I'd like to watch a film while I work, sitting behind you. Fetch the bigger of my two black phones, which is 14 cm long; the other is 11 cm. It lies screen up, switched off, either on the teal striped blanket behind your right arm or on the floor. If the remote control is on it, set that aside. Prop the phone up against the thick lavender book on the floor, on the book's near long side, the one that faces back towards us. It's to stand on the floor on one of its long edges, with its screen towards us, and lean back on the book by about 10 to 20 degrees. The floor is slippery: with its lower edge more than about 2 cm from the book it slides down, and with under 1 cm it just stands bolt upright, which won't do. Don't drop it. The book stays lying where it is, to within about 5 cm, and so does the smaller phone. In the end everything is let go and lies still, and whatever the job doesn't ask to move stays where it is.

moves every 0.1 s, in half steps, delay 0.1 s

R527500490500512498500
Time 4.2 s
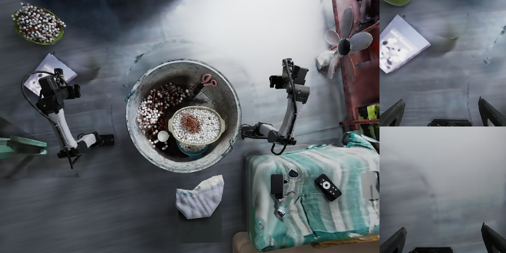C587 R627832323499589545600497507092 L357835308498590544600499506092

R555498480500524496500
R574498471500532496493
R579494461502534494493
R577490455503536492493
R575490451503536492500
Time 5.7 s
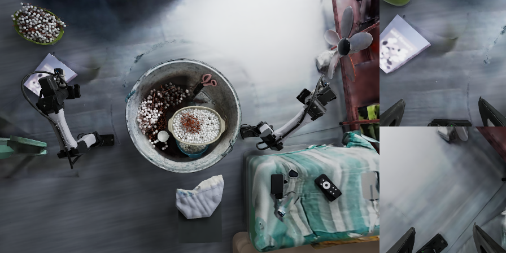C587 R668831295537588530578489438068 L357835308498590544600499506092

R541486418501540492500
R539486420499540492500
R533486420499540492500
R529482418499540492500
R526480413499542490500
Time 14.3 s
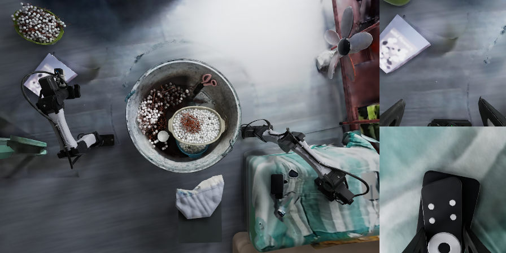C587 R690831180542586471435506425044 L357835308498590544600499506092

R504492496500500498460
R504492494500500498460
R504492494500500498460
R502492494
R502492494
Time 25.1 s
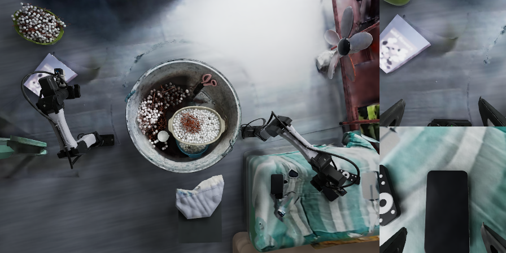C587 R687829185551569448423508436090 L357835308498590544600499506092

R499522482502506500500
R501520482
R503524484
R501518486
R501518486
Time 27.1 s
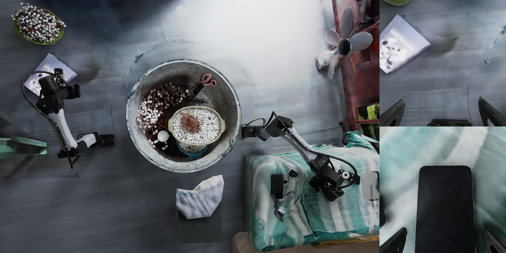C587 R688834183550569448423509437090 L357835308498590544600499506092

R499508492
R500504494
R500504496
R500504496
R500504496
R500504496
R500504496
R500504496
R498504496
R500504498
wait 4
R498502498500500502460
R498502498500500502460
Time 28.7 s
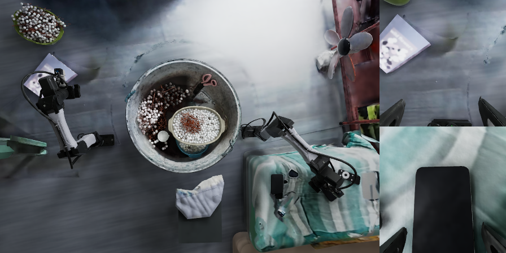C587 R688835182549569447421508439081 L357835308498590544600499506092

R502502504502498500460
R504502506502496500460
R506502506502496500460
R506502506502496500460
R506502506
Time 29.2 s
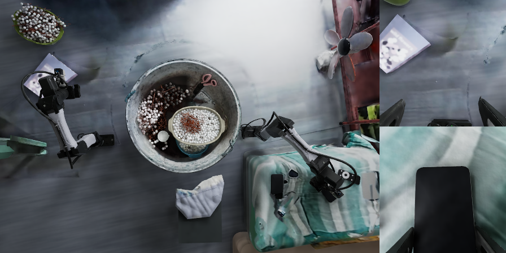C587 R687835181548569446421508440070 L357835308498590544600499506092

R504502506
R504502506
R504502506
R504502506
R504502506
R504502506
R504502506
R504500504
R504502504
R504500504
R504500504
R504500506
R493474516496498494490 L510498499
R484446525491498489490 L518496497500502500500
R476422533485496485490 L526492494502504500500
R469398542479496479490 L529490492
R467378542472498472490 L529488488502502498500
R463374546470498472490 L527486486
R482388559477492477490 L527482486506500498500
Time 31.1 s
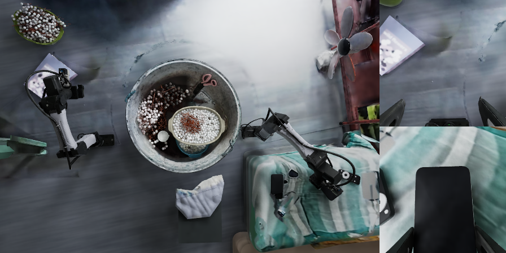C587 R682824187553561442422509439070 L363835308501590543600498502092

R503406572485486481490 L527480488506500500500
R519412579489482481490 L527480486506500500500
R525406586489482479490 L527482488506500500500
R522402590491482477490 L525480488508500501500
R518404589491482477490 L525478486508500501500
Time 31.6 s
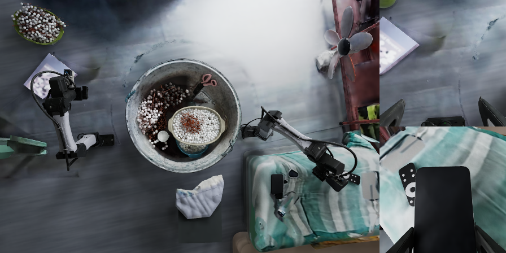C587 R687819201561561450431512429070 L369833307503589545600497499092

R512410587493484480490 L525480486506498500500
R506414589495484482490 L525480488506498498500
R504416586495484480490 L523480489508498499500
R503418584497484480490 L523476487508498499500
R496426586499484482490 L523474487510500499500
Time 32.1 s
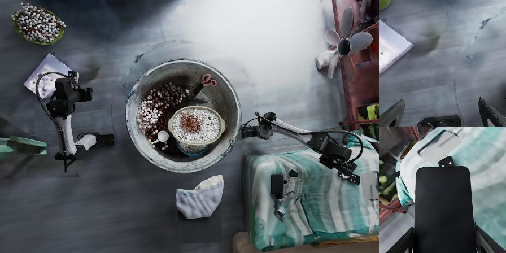C587 R692813220569562463443515419070 L375832305505589546600496496092

R495426584499484482490 L523476487510500499500
R491428584499484484490 L523474489510500499500
R487432583501484484490 L523474489510498499500
R487436581501484486490 L523474491510498499500
R481438577503484486490 L523474491512498499500
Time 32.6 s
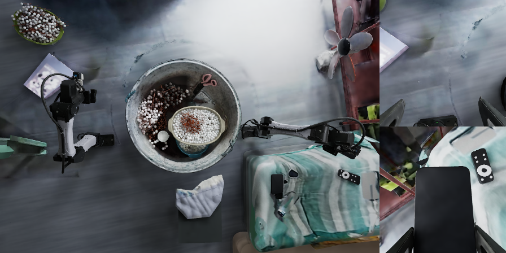C587 R693809237574563476456517412070 L380831304507588547600495493092

R475440577503484486490 L523472491512498499500
R471440574505484486490 L520470493512498497500
R467440574505482484490 L520470495514498497500
R467442572505480484490 L522470495514498497500
R465446572505480486490 L522470495514498495500
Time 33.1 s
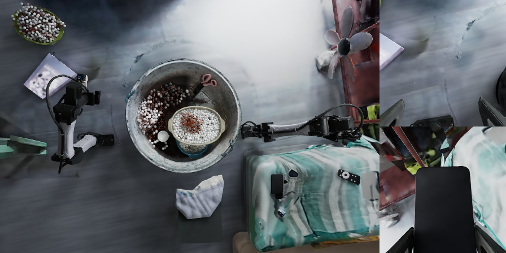C587 R689805258575566494475520405070 L387829302510586549599495490092

R465448572505478486490 L522470499514498495500
R465450570505478484490 L522468499514496495500
R466450568505478484490 L522468499516498495500
R464452566505476484490 L522466501516496493500
R464452566505476484490 L520468501516496493500
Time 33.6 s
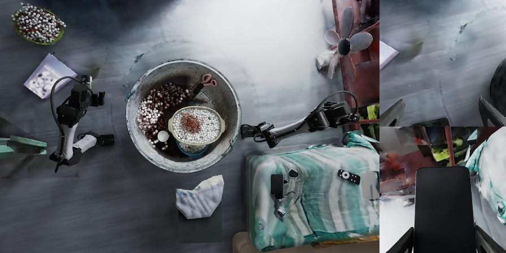C587 R683802276574567512497521402070 L392827302513584553599493488092

R464456562505476484490 L520468499514496493500
R462456560507476484490 L520468499514498493500
R460456560507474484490 L522466501514498493500
R458456557509474485490 L522466501514498493500
R456456557509474485490 L526466502517496491500
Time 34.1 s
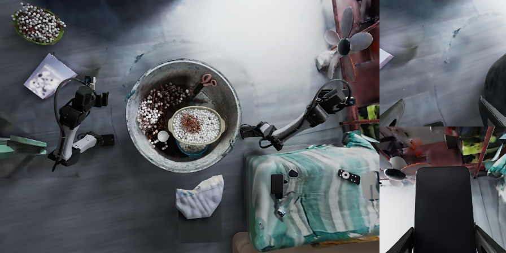C587 R677801292570566527518520404070 L397825302516582556599491486092

R456456557509476485490 L530466504517496489500
R454456557511476485490 L532466504517496489500
R453458553511476485490 L532466504515496489500
R451456551513476485490 L534466504515496489500
R449452553515476485490 L534464506515496487500
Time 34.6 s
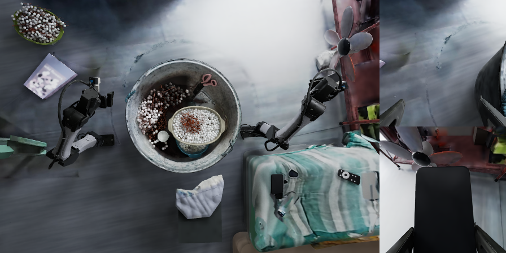C587 R666800309561566544543519412070 L406821302522576561597486482092

R447452551515476487490 L536468508515494487500
R445454549515476487490 L536468508515494487500
R443454546517476487490 L536470508513494487500
R441454544517476487490 L536472508511494487500
R439454540517476489490 L536470508511494487500
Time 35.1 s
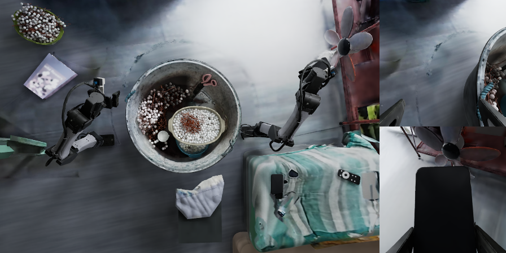C587 R653800323551564557562519424070 L414817303528570566596480481092

R437456538517476489490 L536468508513494487500
R435454538519476489490 L536466506513494485500
R434454534519476489490 L536468506513494485500
R432458530517476489490 L536468506511494485500
R430460528517476491490 L536470506511494485500
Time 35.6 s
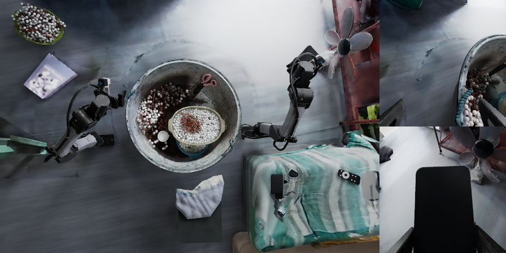C587 R637799334539561569577520439070 L423814303534564569594474479092

R428460523517476491490 L536470504511494485494
R428462521517478491490 L536468502511496485494
R427462519517478491490 L536470502509494485494
R427464517517478491490 L536470504509494485500
R427466513514478493490 L538470504509494485495
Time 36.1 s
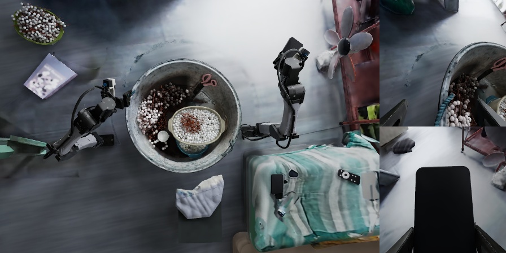C587 R620798341525558577588520456070 L432811303539558572592467477084

R427468511514478493490 L536468502509494483500
R425468507514478493490 L536468500509494483495
R424464505516476495490 L536468500509494483500
R424466499516478495490 L536468500507494482495
R424466499516478495490 L536468500507494482500
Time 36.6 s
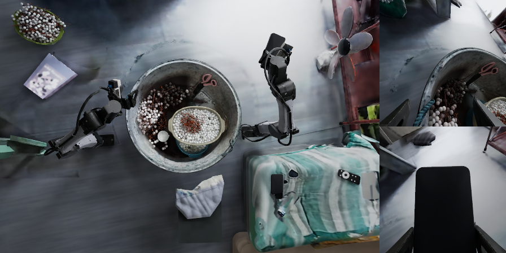C587 R602798345511556582595519474070 L440808303544551574588460476076

R422468495516478495490 L536468498507494480495
R424472493516478495490 L536468496507494480500
R425472487516478497490 L536470496507494480495
R425478485514480497490 L536472496507494482500
R425478483512480497490 L536474496505494482500
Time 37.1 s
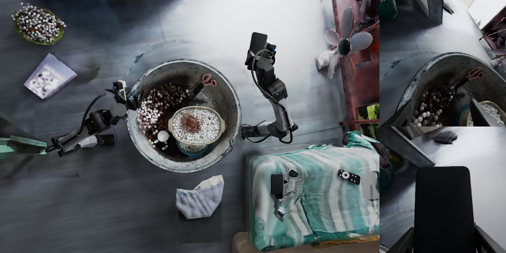C587 R585798345497553585598520491070 L448805302548544576584452474069

R423480483512480497490 L536474496505494482500
R423478479514480497490 L536472494505494480494
R425472475516480499490 L537470492505494480494
R430474469514480499490 L537470492505494478494
R430476469514480499490 L537472492503494478500
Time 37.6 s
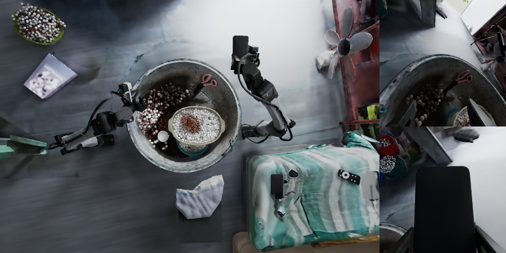C587 R564799341481551584598518511070 L458802300552537577578444473061

R428478467514480499490 L535474492503494480495
R428480463514480499490 L537476490503494480500
R430480461514482501490 L537474490503494480495
R432480460514482501490 L535474488503494480500
R435478456514482501490 L535474488503494478495
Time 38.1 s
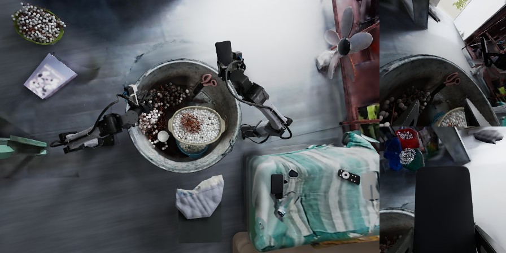C587 R547800334467548581595517528070 L466800298555530578572436473053

R437478454514482501490 L535474486501494478500
R437478452514482503490 L535478486501494478495
R439480450512482503490 L537478486501494478500
R441480446512482503490 L535480486499494478495
R439478446514482503490 L533482484499494480500
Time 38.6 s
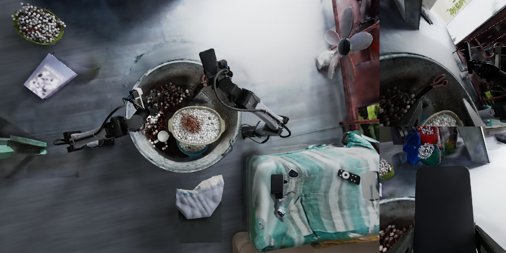C587 R531802324455546576589516543070 L474797294558522578564428473046

R444476442514482505490 L535480484499494478500
R446478440514482505490 L535478482500494476500
R450480439512482505490 L533480482500492476500
R448480437512482505490 L533482480500492476500
R450480435512482505490 L533484480498494476500
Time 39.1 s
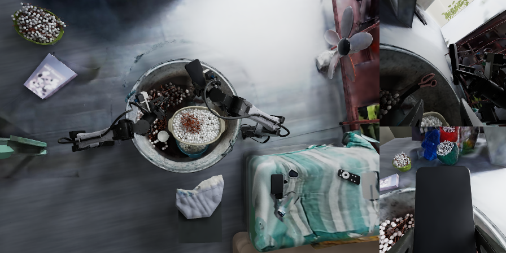C587 R518803313444544570582515556070 L482796291559515579555421474044

R456480435512484505490 L529486482497494478500
R475478454510490505490 L519486487497494484500
R482474463510492507490 L508486493499496488500
R486472467510494507490 L502484496501496490500
R484472463510494507490 L500484498501496492500
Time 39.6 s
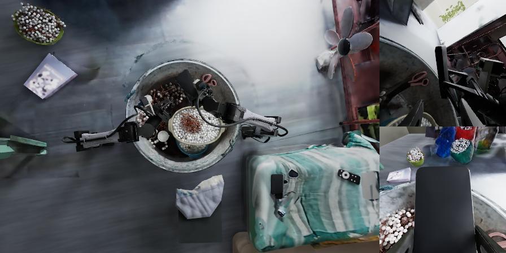C587 R508804302436543564574514565070 L487796289559510580547415475044

R486474467510494507490 L500490496
R491470477509496509490 L500490496
R497470482509498509490 L500490496
R499470482507498508490 L500490496
R499470480508498506490 L500490496
